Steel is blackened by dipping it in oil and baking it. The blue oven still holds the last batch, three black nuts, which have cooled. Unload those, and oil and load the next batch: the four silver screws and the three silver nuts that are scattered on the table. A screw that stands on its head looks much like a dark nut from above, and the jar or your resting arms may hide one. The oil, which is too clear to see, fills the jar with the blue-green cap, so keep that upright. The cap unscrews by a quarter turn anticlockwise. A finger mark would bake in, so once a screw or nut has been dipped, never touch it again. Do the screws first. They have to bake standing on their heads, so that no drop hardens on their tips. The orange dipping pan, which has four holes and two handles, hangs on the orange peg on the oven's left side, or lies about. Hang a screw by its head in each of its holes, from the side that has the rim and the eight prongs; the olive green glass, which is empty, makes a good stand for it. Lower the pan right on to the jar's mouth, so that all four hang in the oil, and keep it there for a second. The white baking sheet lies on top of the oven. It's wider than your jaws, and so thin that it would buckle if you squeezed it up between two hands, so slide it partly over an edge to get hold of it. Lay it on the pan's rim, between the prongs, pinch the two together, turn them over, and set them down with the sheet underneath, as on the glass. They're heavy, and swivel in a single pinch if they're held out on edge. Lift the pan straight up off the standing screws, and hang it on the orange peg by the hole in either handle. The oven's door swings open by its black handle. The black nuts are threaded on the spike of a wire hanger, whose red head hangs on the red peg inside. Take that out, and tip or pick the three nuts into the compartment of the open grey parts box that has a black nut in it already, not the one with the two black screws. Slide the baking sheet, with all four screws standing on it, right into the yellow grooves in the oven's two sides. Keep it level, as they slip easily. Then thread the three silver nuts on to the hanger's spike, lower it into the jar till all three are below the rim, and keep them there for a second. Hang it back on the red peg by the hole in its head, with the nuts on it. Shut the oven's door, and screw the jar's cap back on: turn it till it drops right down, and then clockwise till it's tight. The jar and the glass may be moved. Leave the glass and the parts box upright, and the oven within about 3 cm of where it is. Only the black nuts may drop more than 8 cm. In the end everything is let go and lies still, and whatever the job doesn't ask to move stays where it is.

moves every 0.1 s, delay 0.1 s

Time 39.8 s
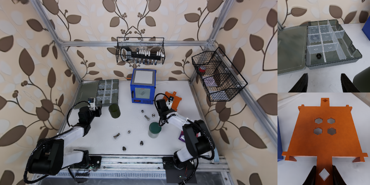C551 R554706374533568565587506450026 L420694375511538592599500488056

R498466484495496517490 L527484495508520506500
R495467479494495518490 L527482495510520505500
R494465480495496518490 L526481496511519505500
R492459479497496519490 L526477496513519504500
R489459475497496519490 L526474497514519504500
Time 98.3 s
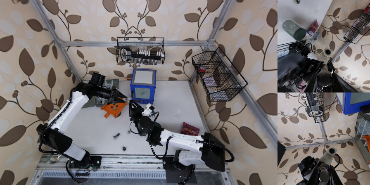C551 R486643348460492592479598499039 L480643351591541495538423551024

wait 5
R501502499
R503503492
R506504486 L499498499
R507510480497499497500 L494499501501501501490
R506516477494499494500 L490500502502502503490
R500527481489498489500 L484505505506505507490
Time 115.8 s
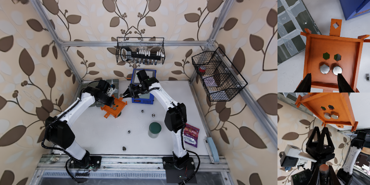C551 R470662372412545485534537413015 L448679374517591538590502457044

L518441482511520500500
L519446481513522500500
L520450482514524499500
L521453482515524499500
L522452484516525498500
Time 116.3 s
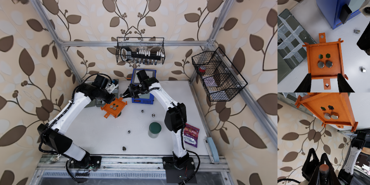C551 R470662372412545485534537413015 L454663369526585546577511437044

L524450484517525498500
L524453485518526497500
L524456486519526497500
L521468488517522496500
L518477492515518496500
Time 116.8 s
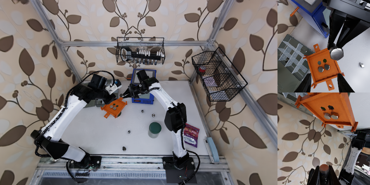C551 R470662372412545485534537413015 L460652365538578550558521422044

L516486493512514496500
L515490495510513496500
L516490495510512496500
L514487496510510495500
L511484496508508495500
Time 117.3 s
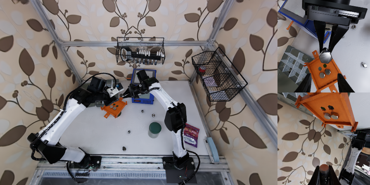C551 R470662372412545485534537413015 L464653362546574550545529416044

L509482498507506494500
L507483498506504495500
L506484498505503495500
L505485497505503495500
L505487497504502496500
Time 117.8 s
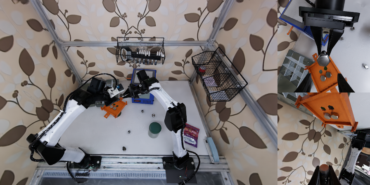C551 R470662372412545485534537413015 L465652362549571551543531415044

L504492498502502497500
L503497500
hold
hold
hold
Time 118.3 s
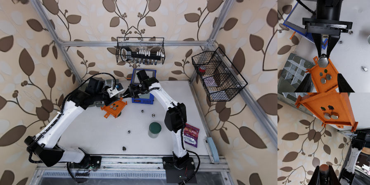C551 R470662372412545485534537413015 L466649361552568552542532415044

hold
hold
hold
hold
hold
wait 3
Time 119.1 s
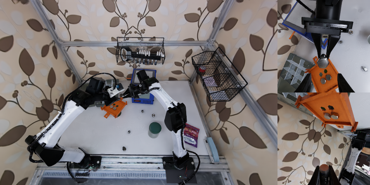C551 R470662372412545485534537413015 L467649362552568551542532415044

hold
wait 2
L501503502
L503505504
L506508508
L507510511
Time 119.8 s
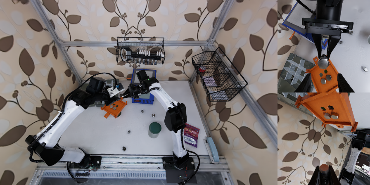C551 R470662372412545485534537413015 L467649362552568551542531415044

L507510511
L505507508
L505507507
L505509506
L506512507
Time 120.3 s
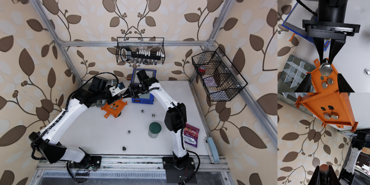C551 R470662372412545485534537413015 L469651365552568552542532415044

L506513506
L506513505
L504512503
L502511502
L501510501
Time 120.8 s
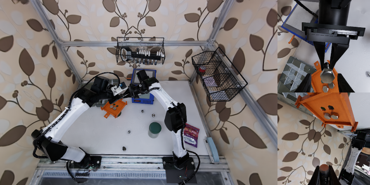C551 R470662372412545485534537413015 L471652367553567552542532415044

L501510500
L501510500
L500510500
L500509500
L499505501
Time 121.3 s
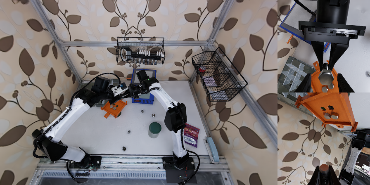C551 R470662372412545485534537413015 L471654367552568551542532415044

hold
hold
hold
hold
hold
L500500500500500500460
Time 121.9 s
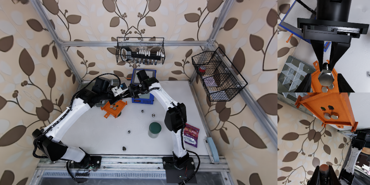C551 R470662372412545485534537413015 L471655368552568552542532415044

L500500500500500500460
L500499501501500500475
L500500501500500500475
L500500501500500500475
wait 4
R501500500499500500526
R501500500499500500526
R500500499499500500521
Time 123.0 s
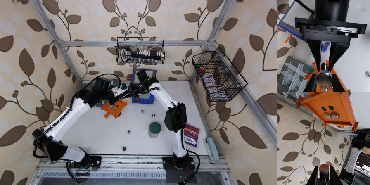C551 R470662372412545485533537413039 L471656368552569551542531415026

L500497499
L499495498
L499495498
L499495498
R501501500 L500496498
R502500500 L500496498
R509497500 L499495498
R514494501 L499495498
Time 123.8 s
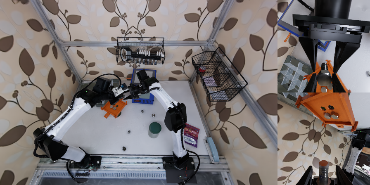C551 R471662371412545485533536413039 L471656368552569551542531415026

R520493499504497499500 L497495497500499499490
R522492495508495498500 L496496497
R516500484514491496500 L493502498495495500490
R510509475518489495500 L491508500492492500490
R507514468522488493500 L489517504487487501490
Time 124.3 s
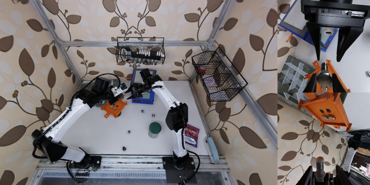C551 R477661371413547484537539416039 L470655367552569551543531415026

R505516466526487491500 L487523509484483501490
R500515468530486491500 L486530513481479501490
R500518472532486491500 L484535514480477502490
R501521475532487491500 L483536512480476502490
R502522477532487491500 L482534511480476502490
